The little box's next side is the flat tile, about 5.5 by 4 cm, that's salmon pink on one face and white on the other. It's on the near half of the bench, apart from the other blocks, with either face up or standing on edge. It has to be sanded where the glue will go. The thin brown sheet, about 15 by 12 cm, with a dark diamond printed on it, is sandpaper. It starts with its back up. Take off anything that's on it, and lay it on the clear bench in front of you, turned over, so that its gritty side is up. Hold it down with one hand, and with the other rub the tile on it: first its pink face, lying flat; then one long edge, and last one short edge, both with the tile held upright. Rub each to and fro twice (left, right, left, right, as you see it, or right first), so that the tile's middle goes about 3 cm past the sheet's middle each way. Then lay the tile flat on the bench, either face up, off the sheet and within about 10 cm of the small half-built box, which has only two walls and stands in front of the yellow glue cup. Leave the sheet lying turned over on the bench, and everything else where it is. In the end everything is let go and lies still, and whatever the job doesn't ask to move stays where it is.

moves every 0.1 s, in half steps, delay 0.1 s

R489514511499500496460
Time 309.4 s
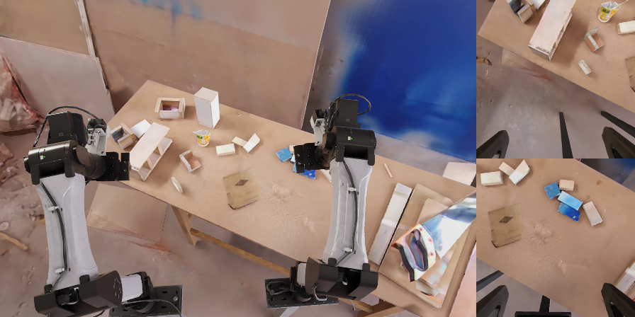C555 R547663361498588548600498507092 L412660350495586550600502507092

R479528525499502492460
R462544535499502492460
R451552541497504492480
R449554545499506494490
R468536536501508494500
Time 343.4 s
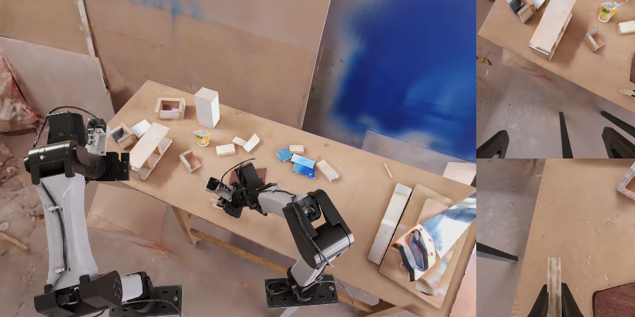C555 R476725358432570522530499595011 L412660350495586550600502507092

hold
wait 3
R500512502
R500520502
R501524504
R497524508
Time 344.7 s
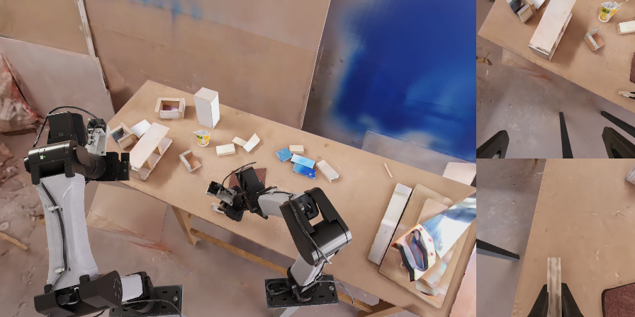C555 R477730356432571521530501596011 L412660350495586550600502507092

R495522511
R495516511
R495512511
R495512509
R497512508
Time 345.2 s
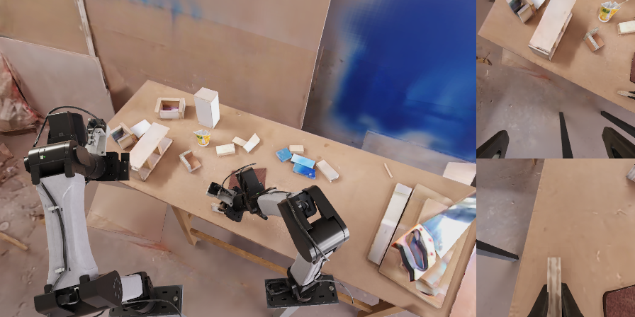C555 R477731357432570521530500595011 L412660350495586550600502507092

R497514508
R497512506
R497506504
R500506502
R500506502
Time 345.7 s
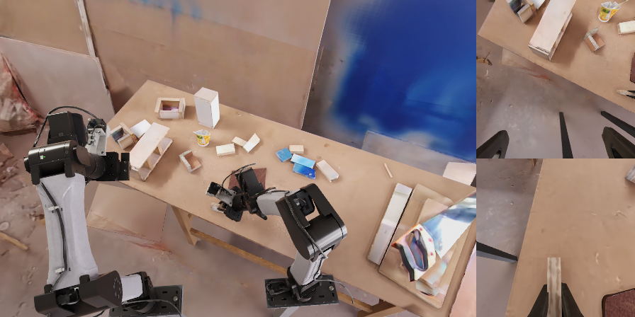C555 R476732358431570522530500596011 L412660350495586550600502507092

R502506500
R502506500
R502506498
R502506498
R502500498498502498540
R502494500498502498540
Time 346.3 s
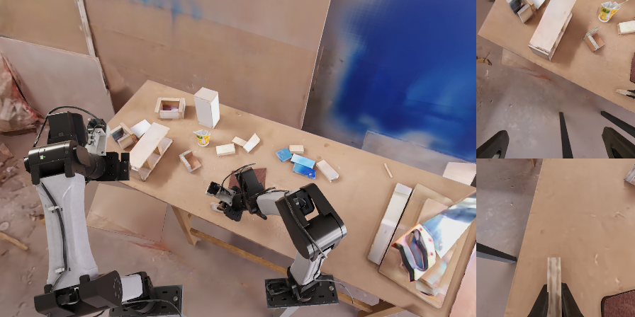C555 R476732358431569522530499596016 L412660350495586550600502507092

R502490500498502498540
R502486500498502498535
R501462520510508499529
R502434542522516499512
R503426556531528502500
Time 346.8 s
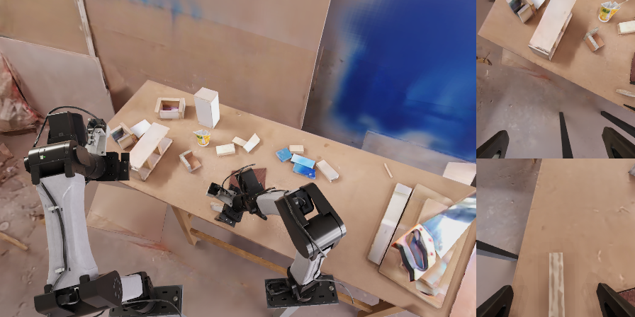C555 R477733358433571522531500595083 L412660350495586550600502507092

R504418564537538505500
R506426558537546507500
R506438548536550509500
R508446533532554512500
R510442529530558516500
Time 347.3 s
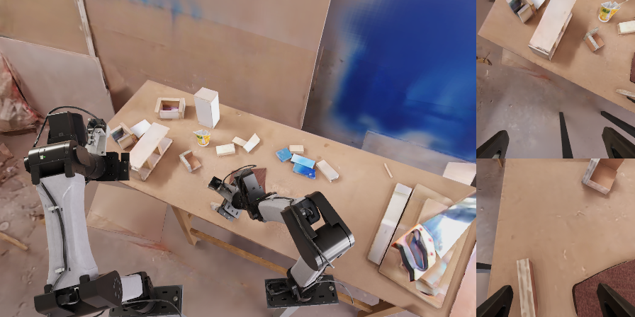C555 R479728364442568544549486586083 L412660350495586550600502507092

R511438525529562518500
R511434525529564522500
R513434522531564522500
R515438518531566524500
R516440514531564524500
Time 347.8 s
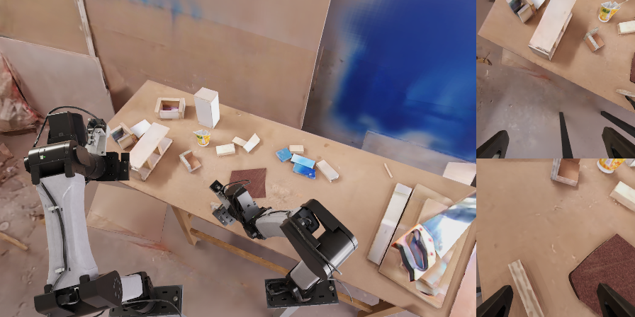C555 R481728363457562565572480567083 L412660350495586550600502507092

R518440514531564524500
R518446512529562522500
R517454506527562519500
R516468500524558515500
R514472500524556513500
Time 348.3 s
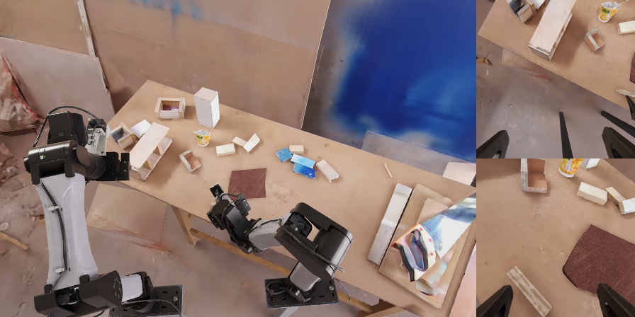C555 R482725361476552582589478541083 L412660350495586550600502507092

R510466503526556513500
R506462503526554511500
R508464501525552509500
R514470496523552503500
R514470496523550503500
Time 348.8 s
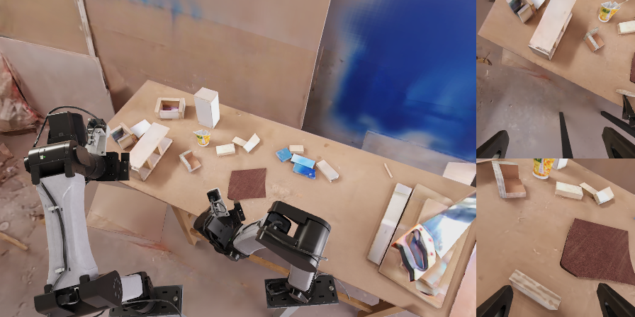C555 R482725360496544590596477515083 L412660350495586550600502507092

R509468495523548505500
R513466494523544505500
R517466494523542503500
R517466494521536503500
R516464496521534503500
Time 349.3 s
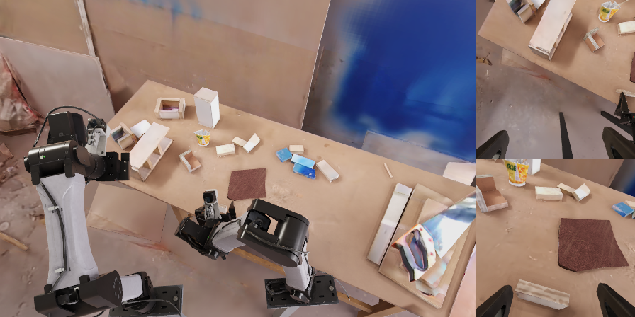C555 R480724359516538591598482491083 L412660350495586550600502507092

R510464497521528507500
R506466497521524509500
R502466498519518510500
R498466498519514510500
R494466499517512510500
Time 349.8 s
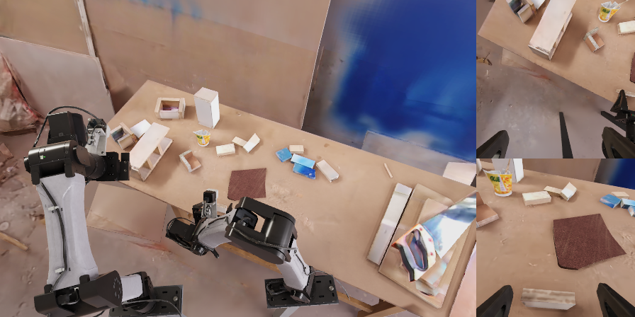C555 R479723360526536590597491476083 L412660350495586550600502507092

R490468501518510512500
R492468501517508506500
R498468498516506502500
R502468498514504496500
R502468498513502494500
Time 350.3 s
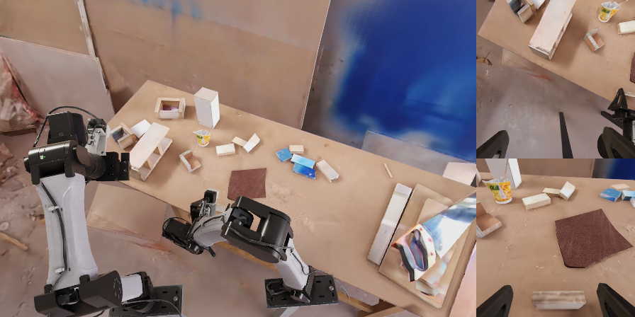C555 R478723360527536589596501470083 L412660350495586550600502507092

R502468498513500492500
R502468498513500492500
R502470498511500492500
R502476500509502495500
R502482502506502497500
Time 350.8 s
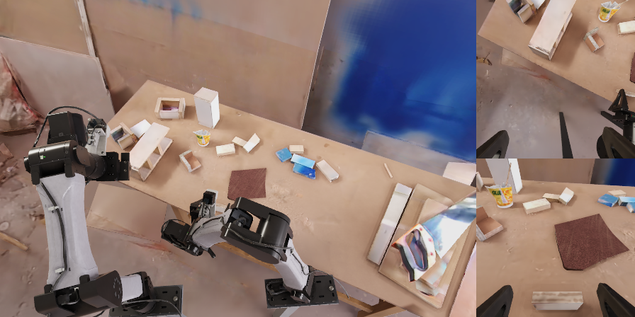C555 R477720360528532591596499471083 L412660350495586550600502507092

R502490502
R502496500
hold
hold
hold
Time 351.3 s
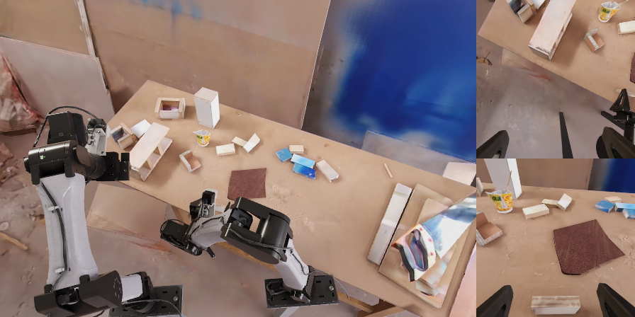C555 R478719360529529591595498470083 L412660350495586550600502507092

hold
R498518498
R498532498
R499540496
R499548496
R501550496
R504548497
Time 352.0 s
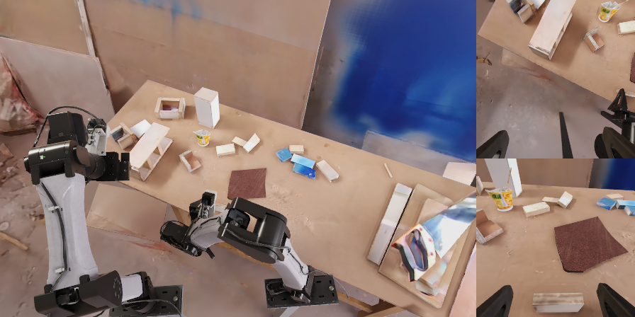C555 R477721360529529591595499470083 L412660350495586550600502507092

R503544496
R506542497
R506542497
R506544497
R508540497
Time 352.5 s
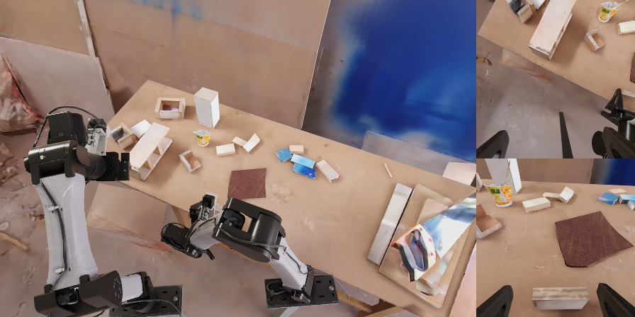C555 R477725360529529591595500470083 L412660350495586550600502507092

R507534495
R507528495
R508526497
R508526497
R508526497
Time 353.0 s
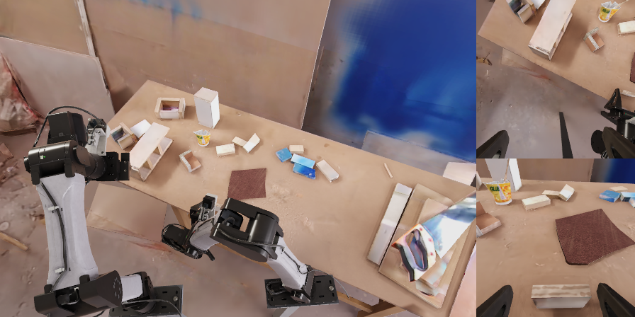C555 R477727360529529591595501470083 L412660350495586550600502507092

R508522497
R504512497
R500504498
hold
hold
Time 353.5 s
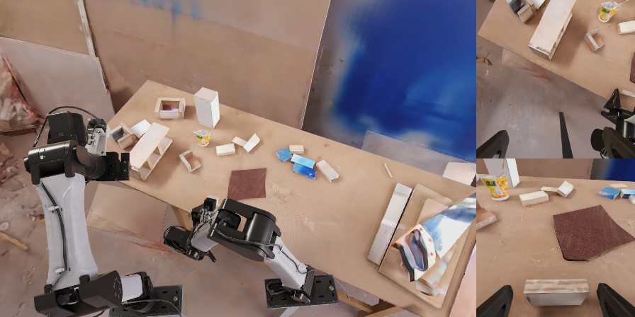C555 R478729359529529591595499470083 L412660350495586550600502507092

R500502500498500500460 L500500500500500500460
R500502500498500500460 L500500500500500500460
R500502500498500500460 L500500500500500500460
R500502500498500500460 L500500500500500500460
R500502500498500500460 L500500500500500500460
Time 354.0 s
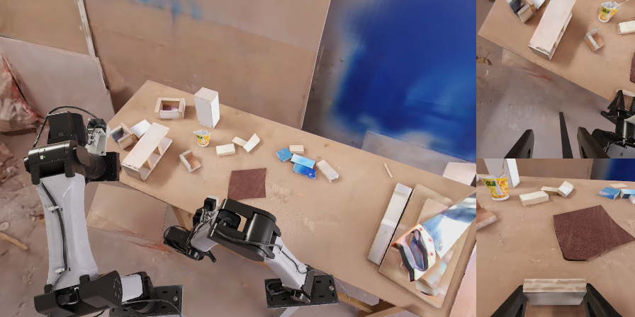C555 R478729359529529591595500470055 L412660350495586550600502507034

R500502500498500500460 L500500500500500500476
L500500500500500500494
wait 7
R508488499492502501490
R514476498484506502490
R522468501473512512490
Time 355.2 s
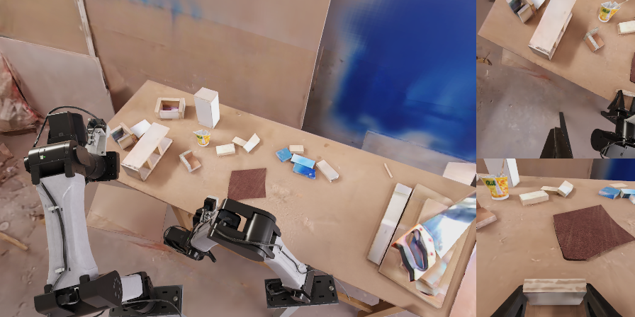C555 R478729359529530591595499469055 L412660350495586550600502507000

R527460503465518523490
R530456512466524533490
R527452519469528540490
R527460521471528540490
R525468519471528542490
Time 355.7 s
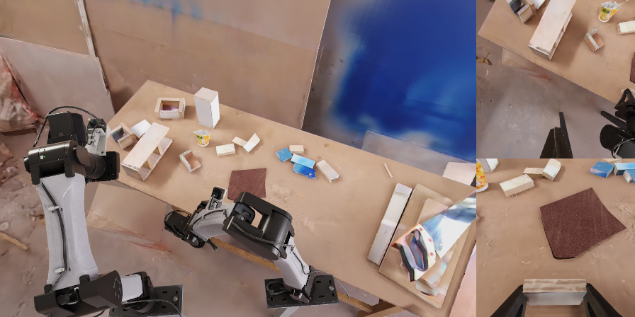C555 R482726361533552579591505459055 L412660350495586550600502507000

R525472519471528542490
R523472519471530542490
R519472520472530544490
R519472520474528544490
R519472520474528544490
